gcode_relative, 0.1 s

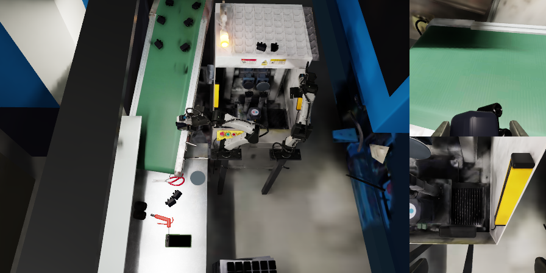R 279 -247 321, 48 -1 -88, 1 -100 2, 94. L 36 490 347, 7 87 -48, 97 5 24, 52. Camera -903 368 1954, 47 -1 -88, 0 -100 1

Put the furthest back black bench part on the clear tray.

T1 G91 G1 X0.0 Y0.0 Z0.0 A0.0 B0.0 C0.0 S94.0
T2 G91 G1 X22.0 Y-7.7 Z13.8 A1.2 B-0.3 C-4.6 S39.4
